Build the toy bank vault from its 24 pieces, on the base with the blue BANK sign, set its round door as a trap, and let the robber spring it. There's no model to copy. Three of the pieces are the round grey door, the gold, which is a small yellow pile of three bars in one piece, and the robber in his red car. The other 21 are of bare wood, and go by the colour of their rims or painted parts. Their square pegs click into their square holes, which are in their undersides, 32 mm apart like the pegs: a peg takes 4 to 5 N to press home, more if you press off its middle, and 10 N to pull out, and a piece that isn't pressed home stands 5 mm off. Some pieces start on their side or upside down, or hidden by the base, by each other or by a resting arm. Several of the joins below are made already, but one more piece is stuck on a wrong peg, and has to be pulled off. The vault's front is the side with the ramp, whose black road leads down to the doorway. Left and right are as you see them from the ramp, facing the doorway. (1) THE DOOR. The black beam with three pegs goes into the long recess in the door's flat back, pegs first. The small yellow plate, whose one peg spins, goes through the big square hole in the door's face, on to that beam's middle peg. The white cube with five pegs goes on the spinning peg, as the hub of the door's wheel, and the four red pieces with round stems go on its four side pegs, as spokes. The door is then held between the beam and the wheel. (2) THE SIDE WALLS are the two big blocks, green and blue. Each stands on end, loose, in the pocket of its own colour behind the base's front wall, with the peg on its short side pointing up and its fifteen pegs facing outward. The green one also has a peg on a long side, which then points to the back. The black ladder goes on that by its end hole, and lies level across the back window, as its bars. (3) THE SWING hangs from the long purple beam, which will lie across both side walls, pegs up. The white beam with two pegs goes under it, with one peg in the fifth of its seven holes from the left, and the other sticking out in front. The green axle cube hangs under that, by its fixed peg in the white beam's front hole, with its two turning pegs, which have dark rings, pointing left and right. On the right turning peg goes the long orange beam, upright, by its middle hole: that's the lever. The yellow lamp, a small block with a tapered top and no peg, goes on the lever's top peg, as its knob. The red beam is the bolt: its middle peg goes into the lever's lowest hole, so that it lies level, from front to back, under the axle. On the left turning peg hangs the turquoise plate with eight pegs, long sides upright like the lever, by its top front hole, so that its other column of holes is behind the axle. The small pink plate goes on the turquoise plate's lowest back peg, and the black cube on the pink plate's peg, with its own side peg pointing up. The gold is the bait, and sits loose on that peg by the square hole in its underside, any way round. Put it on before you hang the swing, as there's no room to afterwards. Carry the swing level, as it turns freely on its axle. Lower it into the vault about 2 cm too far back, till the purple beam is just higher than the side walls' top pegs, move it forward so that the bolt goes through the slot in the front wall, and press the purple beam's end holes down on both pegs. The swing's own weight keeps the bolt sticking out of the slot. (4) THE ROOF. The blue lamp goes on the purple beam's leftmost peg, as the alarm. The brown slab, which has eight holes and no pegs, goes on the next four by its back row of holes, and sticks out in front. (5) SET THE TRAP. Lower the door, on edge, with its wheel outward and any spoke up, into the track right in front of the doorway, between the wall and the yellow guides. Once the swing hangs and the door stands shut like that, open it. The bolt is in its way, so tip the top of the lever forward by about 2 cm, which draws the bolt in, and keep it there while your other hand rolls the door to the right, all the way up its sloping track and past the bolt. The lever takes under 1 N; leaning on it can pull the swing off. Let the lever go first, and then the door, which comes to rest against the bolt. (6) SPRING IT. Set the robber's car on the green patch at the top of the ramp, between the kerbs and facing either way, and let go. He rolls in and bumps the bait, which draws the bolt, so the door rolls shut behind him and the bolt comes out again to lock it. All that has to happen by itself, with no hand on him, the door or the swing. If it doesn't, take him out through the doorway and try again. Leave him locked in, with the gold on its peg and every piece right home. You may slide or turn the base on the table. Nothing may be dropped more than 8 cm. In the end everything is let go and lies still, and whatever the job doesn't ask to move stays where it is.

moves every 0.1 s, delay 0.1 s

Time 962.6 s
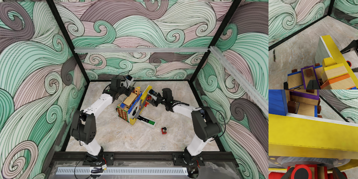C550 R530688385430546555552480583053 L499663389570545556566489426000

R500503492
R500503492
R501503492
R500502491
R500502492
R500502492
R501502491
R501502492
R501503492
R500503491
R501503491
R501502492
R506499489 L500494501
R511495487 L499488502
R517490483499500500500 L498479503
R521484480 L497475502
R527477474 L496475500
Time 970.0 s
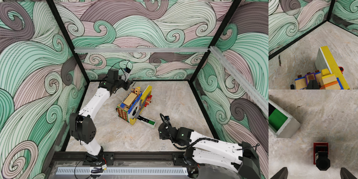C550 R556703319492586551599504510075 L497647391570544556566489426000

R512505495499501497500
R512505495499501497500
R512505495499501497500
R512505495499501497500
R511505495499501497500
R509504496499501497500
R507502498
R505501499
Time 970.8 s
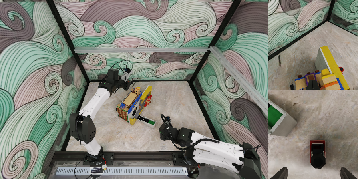C550 R558704318493586550599503510075 L497647391570544556566489426000

R505501499
R504501499
R504501499
R504501499
R504501499
R504505501
R503509504501500498500
R502512507
R498511510
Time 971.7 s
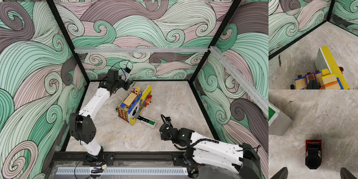C550 R560706318495587550600501509075 L497647391570544556566489426000

R495511512
R493510512
R493510510
R492506508502498502500
R492505507502498503500
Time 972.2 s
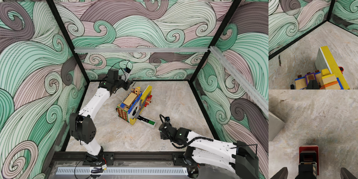C550 R561711321498586550600498508075 L497647391570544556566489426000

R492505507501499503500
R494506506
R493506505
R493506504
R493505503
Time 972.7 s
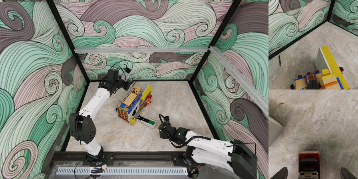C550 R560713323497586551600498508075 L497647391570544556566489426000

R494504503
R494502502
R494502501
R494502500
R495502500
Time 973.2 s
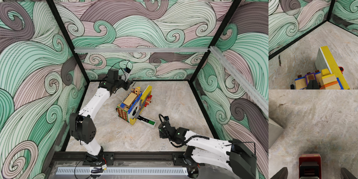C550 R560713324497586552600499508075 L497647391570544556566489426000

R495502499
R495502499
R495502499
R495502500
R495502500
R495502499
R495502499
R495502499
R496502499
R496502499
R495501499
R495501500
R495501500
R495501500
R495501500
R495501500
R496501500
R497501500
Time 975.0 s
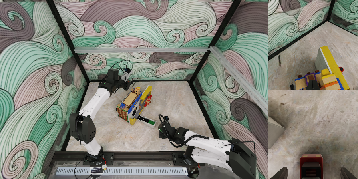C550 R559714324496586551600500508075 L497647391570544556566489426000

hold
R499500500500499500460
R500500500500500500460
R500500500500500500460
R500500500500500500464
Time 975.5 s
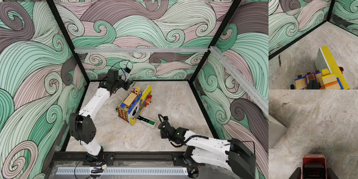C550 R558714324495586551600501509033 L497647391570544556566489426000

R500500500500500500470
R500500499500500500470
R500500499500500500470
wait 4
R501493500
R501487500
R501475500
R499464501
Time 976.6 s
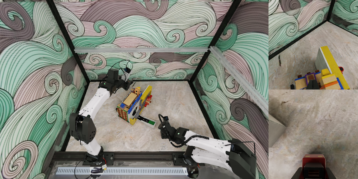C550 R560713322496587549600499510031 L497647391570544556566489426000

R490451506501496501490
R485445508500492499490
R477448511497486496490
R472454513495481493490
R468464514494477492490
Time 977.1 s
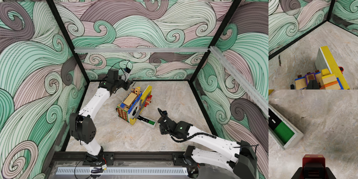C550 R551695327491587548598499519031 L497647391570544556566489426000

R467469513494475492490
R467475513494473493490
R468479514494473494490
R470485514494473495490
R472490513494473495490
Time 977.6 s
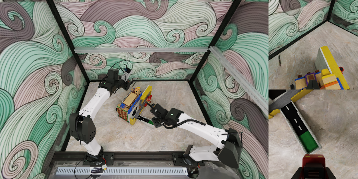C550 R540688333487592537589494545031 L497647391570544556566489426000

R475495512494474496490
R478498512494475496490
R481501511494477497490
R483502510494478498490
R485503509495480499490
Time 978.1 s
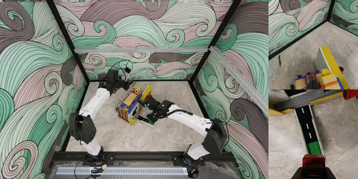C550 R531689339485596524573494568031 L497647391570544556566489426000

R486503508495481500490
R487504507496483501490
R489504506497485501490
R491505504498488502490
R492505503499491502490
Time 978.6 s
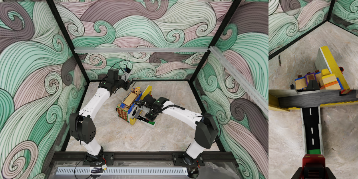C550 R528695341485598514557497582031 L497647390570544556566489426000

R493502503500494503490
R494503502500496503490
R497506501499498503490
R498506500
R498506500
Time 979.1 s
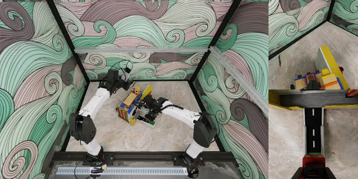C550 R528697342484598513554498584031 L497647390570544556566489426000

R497505501
R496504501
R496501501
R495499501500499503490
R495498501
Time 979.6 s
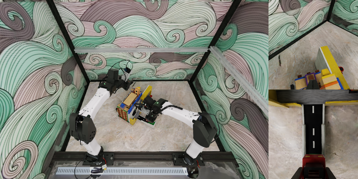C550 R529700342484598513554498584031 L497647390570544556566489426000

R496498501
R496497501
R496497500
R496498500
R496497500
R496497500
R496497500
R496497500
R496498500
R497497501
R497498501
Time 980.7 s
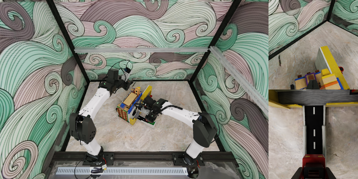C550 R528700341482598512554499584031 L497647390570544556566489426000

R498498502
R498498502
R498498501
R498498501
R498498501
R498498501
R500499500
R501501500
R503503499
R505504498
R505503497
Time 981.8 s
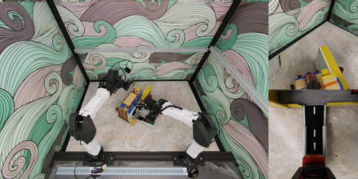C550 R528701341482598511554500584031 L497647390570544556566489426000

R505501497
R503498499
R501494500502500502490
R499492501503500502490
R499491501503500502490
